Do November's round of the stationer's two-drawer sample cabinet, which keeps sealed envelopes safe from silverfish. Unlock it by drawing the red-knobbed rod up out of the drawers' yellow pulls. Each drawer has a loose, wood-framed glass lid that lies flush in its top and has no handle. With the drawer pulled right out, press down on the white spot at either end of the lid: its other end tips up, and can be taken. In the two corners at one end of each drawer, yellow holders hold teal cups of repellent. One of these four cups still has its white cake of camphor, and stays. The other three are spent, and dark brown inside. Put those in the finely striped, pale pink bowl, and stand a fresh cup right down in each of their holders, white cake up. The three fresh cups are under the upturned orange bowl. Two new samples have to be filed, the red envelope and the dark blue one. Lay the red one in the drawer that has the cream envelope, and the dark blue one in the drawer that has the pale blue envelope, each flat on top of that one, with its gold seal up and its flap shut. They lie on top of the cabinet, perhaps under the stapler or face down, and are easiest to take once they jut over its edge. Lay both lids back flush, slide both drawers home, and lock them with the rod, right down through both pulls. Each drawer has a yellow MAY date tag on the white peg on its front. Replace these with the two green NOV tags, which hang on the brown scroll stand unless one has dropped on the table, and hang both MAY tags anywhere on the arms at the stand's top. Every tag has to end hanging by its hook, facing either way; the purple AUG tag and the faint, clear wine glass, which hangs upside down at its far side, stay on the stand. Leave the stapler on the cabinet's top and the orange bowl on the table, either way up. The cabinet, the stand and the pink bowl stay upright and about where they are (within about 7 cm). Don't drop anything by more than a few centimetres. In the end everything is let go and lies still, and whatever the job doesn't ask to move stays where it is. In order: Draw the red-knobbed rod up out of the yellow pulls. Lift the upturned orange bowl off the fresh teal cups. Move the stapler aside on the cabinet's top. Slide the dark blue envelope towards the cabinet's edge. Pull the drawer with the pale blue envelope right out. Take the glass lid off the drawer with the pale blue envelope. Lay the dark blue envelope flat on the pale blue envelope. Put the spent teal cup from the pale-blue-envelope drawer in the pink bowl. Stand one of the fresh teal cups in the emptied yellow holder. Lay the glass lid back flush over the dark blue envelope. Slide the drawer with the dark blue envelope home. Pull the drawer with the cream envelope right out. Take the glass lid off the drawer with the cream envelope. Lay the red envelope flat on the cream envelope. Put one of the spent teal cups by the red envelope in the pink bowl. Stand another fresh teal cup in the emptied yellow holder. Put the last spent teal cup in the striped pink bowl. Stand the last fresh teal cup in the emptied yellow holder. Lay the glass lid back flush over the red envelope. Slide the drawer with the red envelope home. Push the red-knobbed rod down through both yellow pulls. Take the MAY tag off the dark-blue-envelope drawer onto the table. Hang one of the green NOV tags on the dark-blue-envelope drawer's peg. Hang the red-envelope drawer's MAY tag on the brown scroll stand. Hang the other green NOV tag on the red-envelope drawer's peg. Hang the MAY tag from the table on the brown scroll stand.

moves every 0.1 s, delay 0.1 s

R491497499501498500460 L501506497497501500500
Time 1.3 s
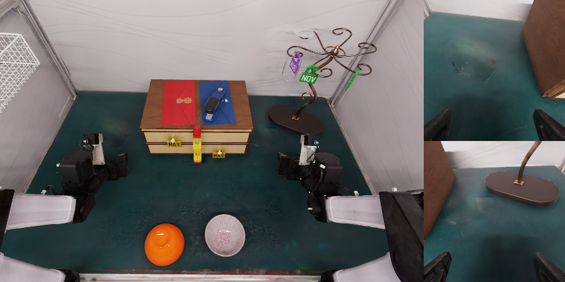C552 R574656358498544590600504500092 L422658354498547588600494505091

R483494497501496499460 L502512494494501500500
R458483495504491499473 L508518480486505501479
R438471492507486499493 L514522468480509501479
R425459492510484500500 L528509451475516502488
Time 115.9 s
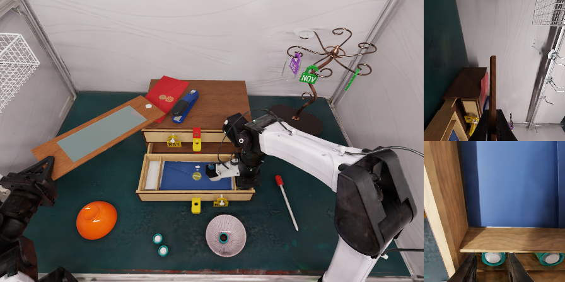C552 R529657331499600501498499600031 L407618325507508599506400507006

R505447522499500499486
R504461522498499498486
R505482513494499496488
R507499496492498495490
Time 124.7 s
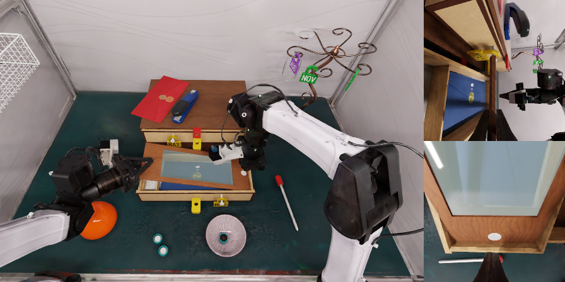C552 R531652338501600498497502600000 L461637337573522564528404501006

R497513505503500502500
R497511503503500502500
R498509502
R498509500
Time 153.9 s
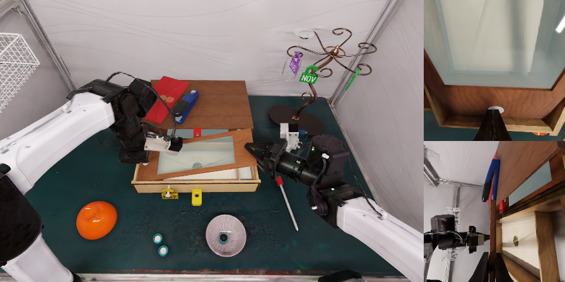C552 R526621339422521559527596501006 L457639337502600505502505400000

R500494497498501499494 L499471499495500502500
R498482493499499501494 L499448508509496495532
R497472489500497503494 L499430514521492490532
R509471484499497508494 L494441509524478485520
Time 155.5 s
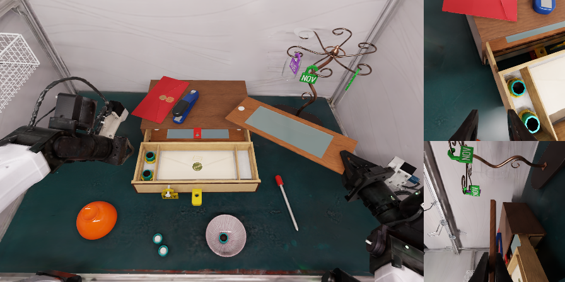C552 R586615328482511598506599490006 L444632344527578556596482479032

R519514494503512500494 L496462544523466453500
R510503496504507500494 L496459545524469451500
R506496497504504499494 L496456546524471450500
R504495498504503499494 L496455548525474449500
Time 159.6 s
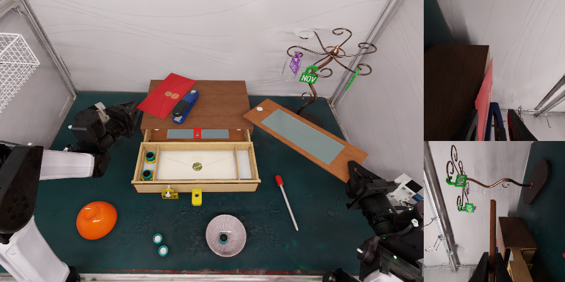C552 R590619326491508599506600493006 L443631385536509593505400508032

L503519501495499501492
L503518501495499501484
L503517501495499501485
L502514501496499501487
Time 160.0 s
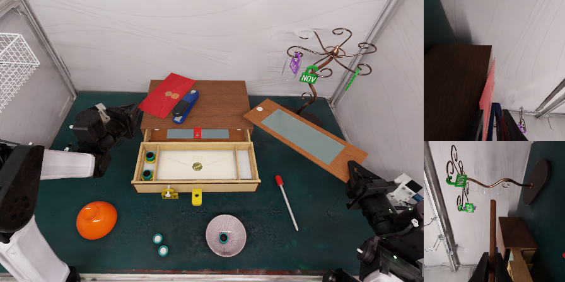C552 R590619326491508599506600493006 L444633385536512593505401510012

L501509501498500501491
L501502501500500500494
L501496501503500500500
L501493501505500498500
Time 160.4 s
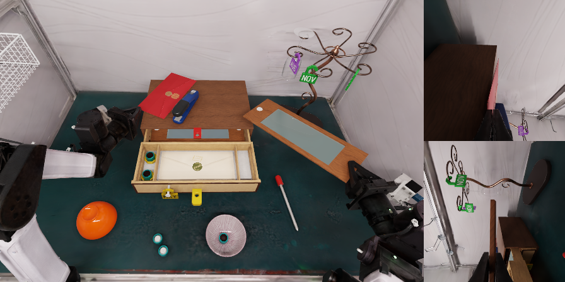C552 R590619326491508599506600493006 L444634385536513593505401512000

L501491500508500497500
L501493496505501497500
L501496490501502498500
L502487483494506502500
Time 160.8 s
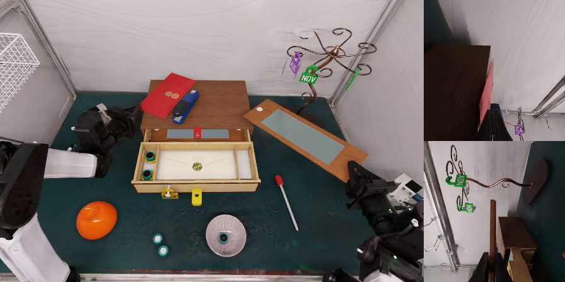C552 R590619326491508599506600493006 L444632386536508593503400507000

L504476476489509506500
L510445472487515511500
L511427472487520515500
L516424467484527518500
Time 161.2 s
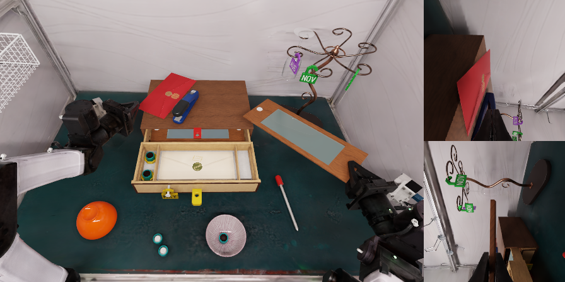C552 R590619326491508599506600493006 L446614380544516588512401512000

L521437458479532519500
L531451447477539519500
L539455440478545519500
L546478439483550514500
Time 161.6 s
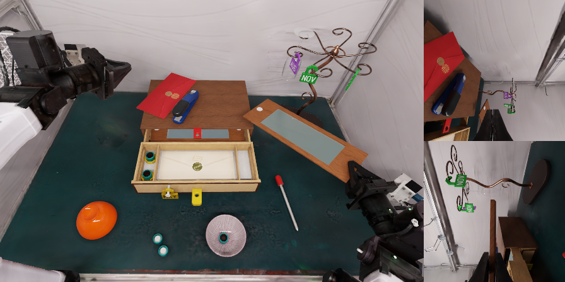C552 R590619326491508599506600493006 L452580373563530572534406509000

L550502439487554510500
L547549441486550502500
L543579445485545496500
L533594453486536491500
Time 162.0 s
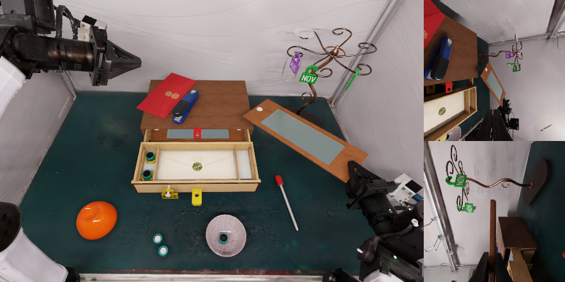C552 R590619326491508599506600493006 L465585360584542534544410500000

L526589463491529488500
L518577473495521487500
L514564482498516487500
L510542489501511489500
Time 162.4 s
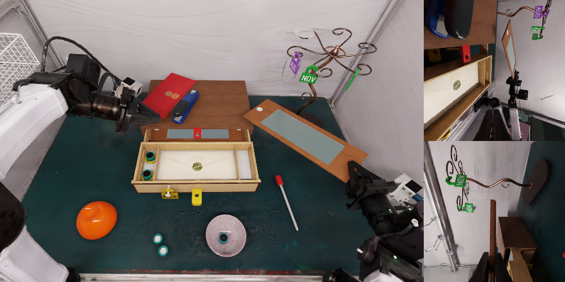C552 R590619326491508599506600493006 L470614350592538508538408505000

L508527492502508490500
L507511494502506492500
L506503494501504493500
L505501494500503494500
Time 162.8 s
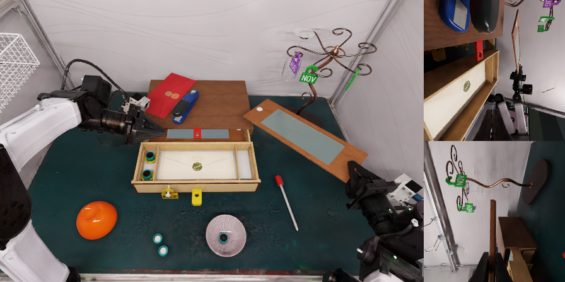C552 R590619326491508599506600493006 L471621350594534505534406501000

L504501493499503495500
L504501493498503496500
L504500493497503496500
L503501493497502496500
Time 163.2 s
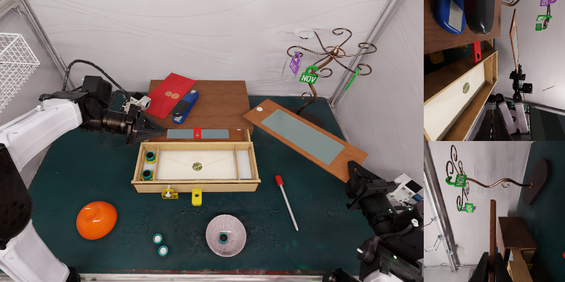C552 R590619326491508599506600493006 L472620350595532504532405498000

L502503494497501497500
L500503496497501499500
hold
L500498501
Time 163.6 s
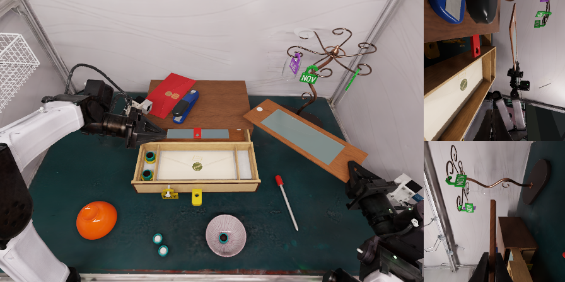C552 R590619326491508599506600493006 L472622348595530502530405501000

L500497503
L500496503
L500497502
hold
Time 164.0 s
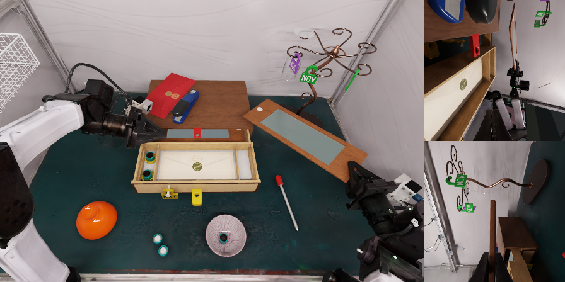C552 R590619326491508599506600493006 L472621348595530502530405501000

hold
hold
L491503504500494505540
L483505506499488510540
L465491513501476514533
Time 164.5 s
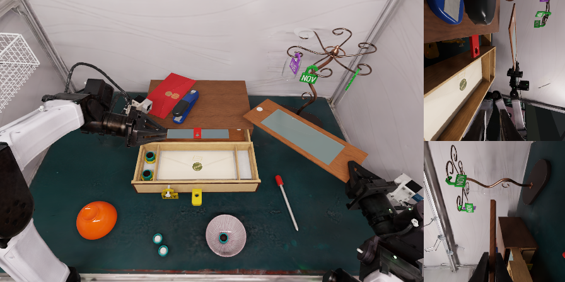C552 R590619326491508599506600493006 L472622349595532503532405503039

L449473517504466516509
L439449533511456512505
L437437545515451507500
L444447554518449498500
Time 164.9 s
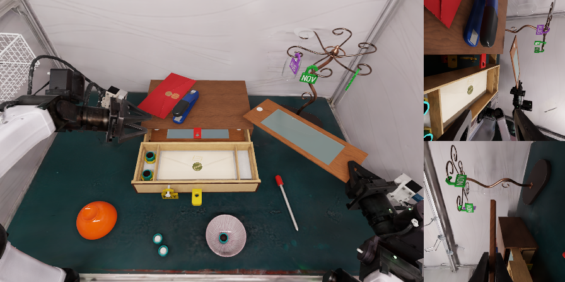C552 R590619326491508599506600493006 L457609354584540537541409507048

L447458560519449490500
L455490560519452483500
L459507559521455478500
L468529551520462478500
